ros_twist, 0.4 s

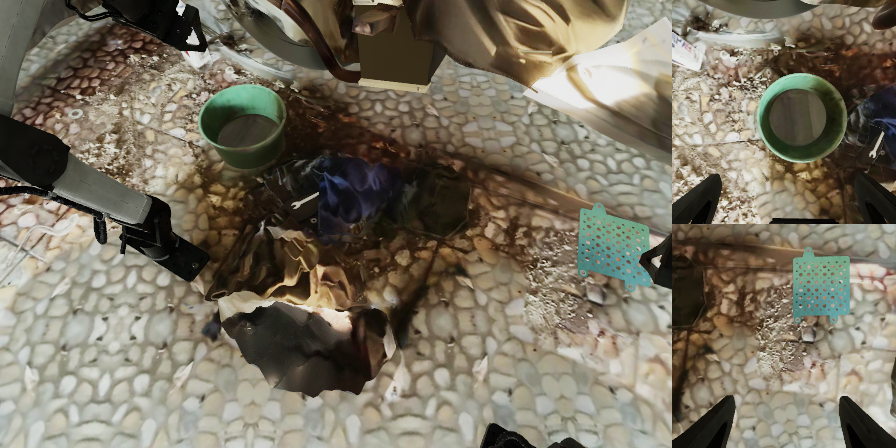R 289 -383 259, 46 13 -88, 18 -98 -5, 76. L 274 444 325, 49 1 -87, 0 -100 -2, 94. Camera -86 -83 718, 40 25 -88, 50 -86 -2

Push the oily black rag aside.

right_twist: {linear: {x: 0.033, y: 0.108, z: -0.067}, angular: {x: 0.07, y: -0.14, z: 0.32}}
right_gripper: {position: 0.075}
left_twist: {linear: {x: 0.000, y: 0.000, z: 0.000}, angular: {x: 0.00, y: 0.00, z: 0.00}}
left_gripper: {position: 0.094}
